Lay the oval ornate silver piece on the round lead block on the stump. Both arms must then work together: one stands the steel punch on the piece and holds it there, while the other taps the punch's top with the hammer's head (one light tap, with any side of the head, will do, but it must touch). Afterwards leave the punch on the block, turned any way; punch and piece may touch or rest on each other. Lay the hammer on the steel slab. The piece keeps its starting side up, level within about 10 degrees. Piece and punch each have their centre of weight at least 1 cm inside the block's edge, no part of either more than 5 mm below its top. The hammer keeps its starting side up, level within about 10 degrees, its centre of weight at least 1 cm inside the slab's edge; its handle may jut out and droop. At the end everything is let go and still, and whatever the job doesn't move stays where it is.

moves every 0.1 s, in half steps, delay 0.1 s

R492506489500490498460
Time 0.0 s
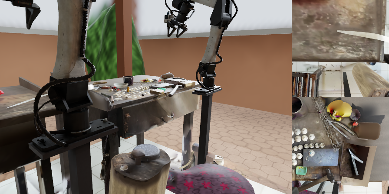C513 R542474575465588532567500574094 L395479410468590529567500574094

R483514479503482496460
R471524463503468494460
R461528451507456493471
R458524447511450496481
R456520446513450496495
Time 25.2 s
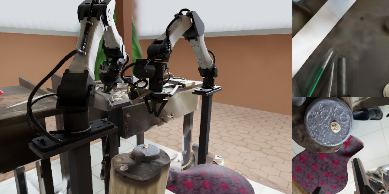C513 R509554445493600494460502592043 L446547497460584536579512560009

R535434572503548496500 L503412480485530520492
R534442576503548496500 L503416478485530518492
R532440576502546498500 L507420479485530520492
R536444579502544498500 L509424479487530520492
R536442579502544500500 L509428479487530520492
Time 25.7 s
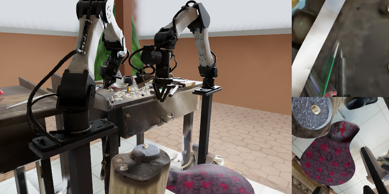C513 R516544458494600496487503599043 L447541493459586531587526543009

R536442581502544500500 L508428477488530522492
R536446581502544498500 L503428478488528522492
R535450585504544499500 L503428478488530522492
R538454589505544497500 L506430477488530522492
R539462585505542497500 L505432479488528522492
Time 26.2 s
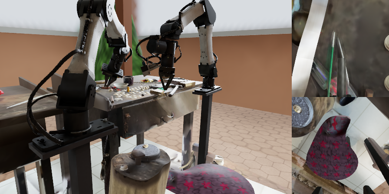C513 R522535469493600496509505599043 L449539489458586527590536524009

R538464589505544497500 L508434477488530522492
R538468591505544497500 L506436477488530524492
R537472587505540497500 L504436476488528522492
R536476589505540495500 L504436474488528522492
R538480593505542495500 L505438470486530522492
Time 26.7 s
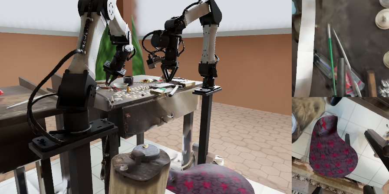C513 R527529484493600497534506594043 L452536485455586524589546503009

R537484587505540495500 L506440473488528522492
R538488589505540495500 L507442469486530522492
R536492589503540494500 L508444465486530524492
R535496587503538494500 L506448464486528522492
R535496587503536494500 L507452459484528524492
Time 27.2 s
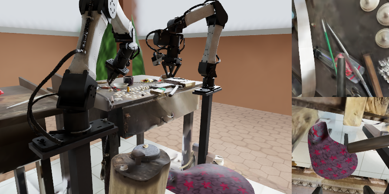C513 R532527502493600499560505580043 L455533482451584523582553481009

R537498585503536494500 L508456453482530525492
R536500579501534494500 L508460451480528523492
R538502581501536492500 L513462445478530525492
R538504581501540492500 L516460440475534526492
R533502558499528494500 L509462447482526523492
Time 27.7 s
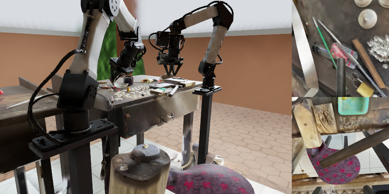C513 R535527519494600501580504559043 L460531476447582521572556459009

R532504552499530494500 L516462440480528525492
R531506549499534494500 L521464434477532527492
R532512556497544493500 L531472420473538530492
R532514554497548493500 L538476415471540532492
R527514545497550495500 L536484415471540532492
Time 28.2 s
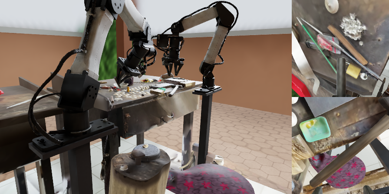C513 R538529529497600502592502539043 L468531467444580521557556440009

R522516540498552498500 L533490418473538532492
R514512525498538500500 L512488437479526527492
R508512524498538500500 L514492439479526527492
R506514527500542502500 L516502438477528529492
R504514525500538502500 L508506440479524527492
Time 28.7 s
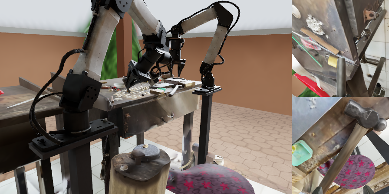C513 R542531537499600502599501510043 L479533456439576522536551422009

R506518525498540500500 L516520436475528528492
R504518527498542500500 L516530436473528532492
R504518527498538500500 L510530441473526532492
R504518525498540500500 L514534437471530532492
R504520527498542500500 L514534435471530532492
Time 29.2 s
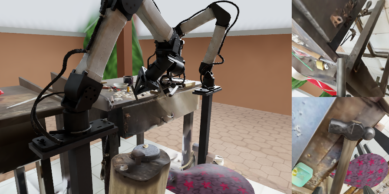C513 R543534542500600501599500486043 L488540447437573525517544412009

R504518525498538500500 L510528441473526530492
R504514515498526500500 L510538439470530534492
R501508504500514502500 L508544438468532535492
R500506500500508502500 L496534449471526532492
R500506500 L495542453469528531492
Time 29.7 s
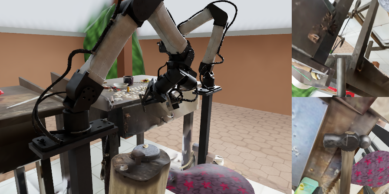C513 R544535545501600501596499472043 L496549439433569528495533406009

R500504500 L495550457467532531492
R500504500 L494562461466534533492
L497564467469534529492
L494554475474530526492
L490528484481522519492
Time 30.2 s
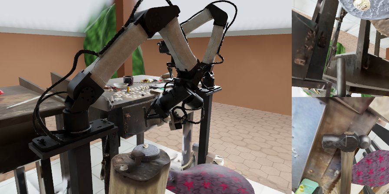C513 R544536545500600501595500470043 L497561434429564528476515404009

L487520490483520518492
L487518492485518516492
L485520492485518518492
L485518492487518518492
L485514492489518517492
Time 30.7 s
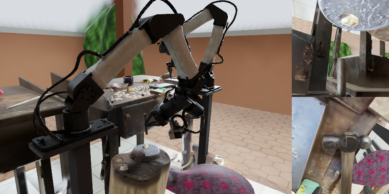C513 R544536545500600501595500470043 L497567434429564528469507405009

L487510492491516517492
L485508494491516517492
L483508493491516519492
L485504495493514517492
L485496495495512515492
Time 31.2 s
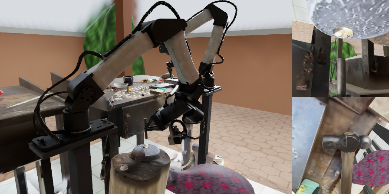C513 R544536545500600501595500470043 L498571433428563529464502407009

L486492496496512514492
L488488496498510512492
L486488496498510512492
L485486495498510512492
L485488494496508512492
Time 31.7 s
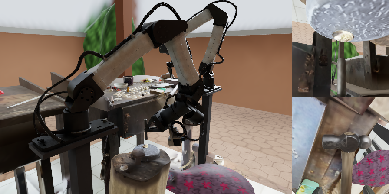C513 R544536545500600501595500470043 L498571434428563531461501408009

L485490494496504510492
L490490496499502506492
L490490496
L493492495
L496492497
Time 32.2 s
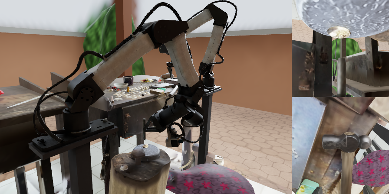C513 R544536545500600501595500470043 L496571433427560532459500409009

L498492498
L500494498
L500494500
L502496500
L502496500
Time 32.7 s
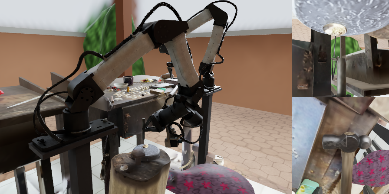C513 R544536545500600501595500470043 L495570433426559532459498409009

L502498500
L504498503
L504498503
hold
L504498501
L504498501
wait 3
R503524494498502500500 L504504503
R506542489498504498500 L505508505
R506552487500506500500 L507512505
R497544491502506502500 L507514505
R490538498503506505500 L507520507
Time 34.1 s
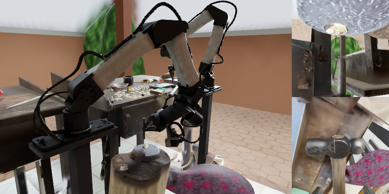C513 R547543543502600499595497468044 L496570433427560532459499409009

R484532501 L505526507
R484528501 L505530507
R486526500 L501532504
R488524500 L496538499497500506492
R490526498 L490544498495500505492
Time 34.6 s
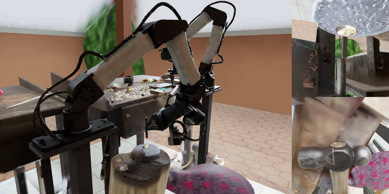C513 R546547543500600501594500466044 L499570435428561533459501409009

R492522497 L488544496495500505492
R492518497 L490542498497500506492
R492512497 L492544499
R494510497 L492542499
R497508495 L494538499
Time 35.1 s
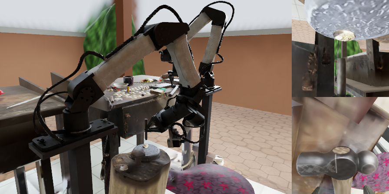C513 R545549544499600501594501466043 L498572434427560532459499409009

R497508495 L496534501
R499508496 L496534501
R498504498 L496534501
L496534501
L496530501
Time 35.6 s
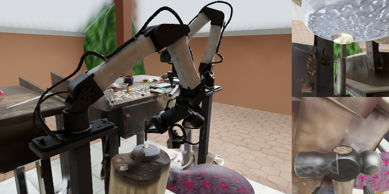C513 R545550543500600500594500466043 L497574434426559532459498409009

L500520502
L503510505
L505502505
hold
hold
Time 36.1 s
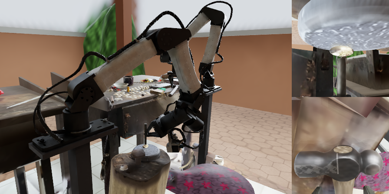C513 R545550543500600500594500466044 L497576434427560532459499409009

hold
hold
R500500500500498500460
R500500500500498500460
R500500500500498500479
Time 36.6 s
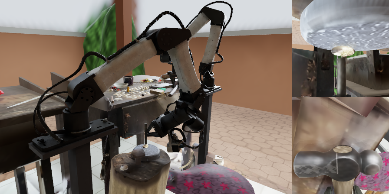C513 R545550543500600500594500466020 L498576434427560532459499409009

R500500502500500500482
R509490497498498498482
R515482492499498496482
R513452494
R511422496
R502420500
R489414490502484502490
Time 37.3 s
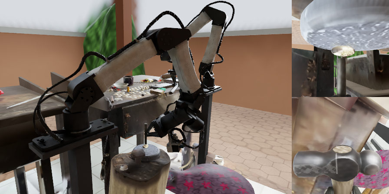C513 R545543543500600500594500466020 L498576434427560533459499409009

R492416474500468500490
R498432473498470498490
R499434471500464498490
R500438464499458496490
R496438451498448498490 L498502498
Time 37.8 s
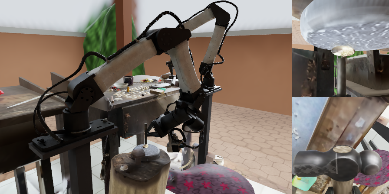C513 R542534539500600500598500482020 L498576434427560533459499409009

R492440450500446500490
R492452446500446500490 L498502500
R493460444500446500490 L498504500
R489466444500448500490 L498504500
R487472443500448500490
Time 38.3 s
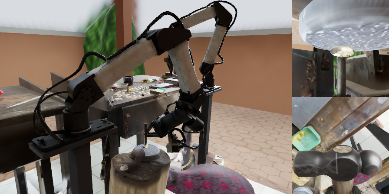C513 R538528527500600500598500521020 L497577434426559532459499409009

R485476443500448500490 L500504500
R483482443500448498490 L500504500
R483482443500448500490
R479482444500448500490
R477482444500448502490
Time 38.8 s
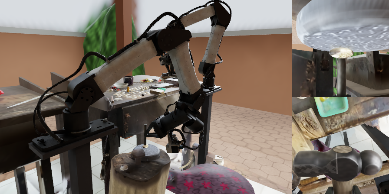C513 R535527516501600500587499550020 L497577434426559532459499409009

R473482443500446502490
R473482441499446504490
R469482440499446504490
R467482440497446506490
R463484439497446506490
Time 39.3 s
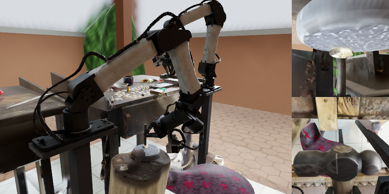C513 R532527504503600501564497577020 L497577434426559532459499409009

R461486439497446506490
R460488435497444508490
R458490433497444508490
R456492432495444507490
R452494432495444507490
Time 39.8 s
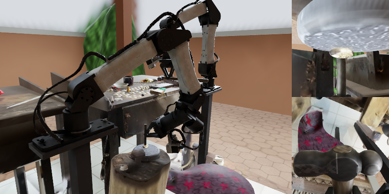C513 R527529491504600502531496595020 L497577434426559533459499409009

R451496429494442509490
R451498427494442509490
R449498425494442509490
R447502427495442507490
R445504426495442507490
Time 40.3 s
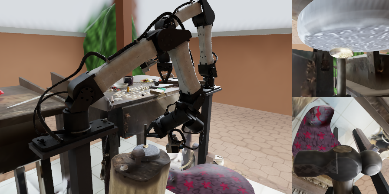C513 R520532478504600503497497600020 L497577434426559533459499409009

R443508424493442507490
R443512424493440507490
R444516422493440507490
R444518420493440507490
R444518420493440507490
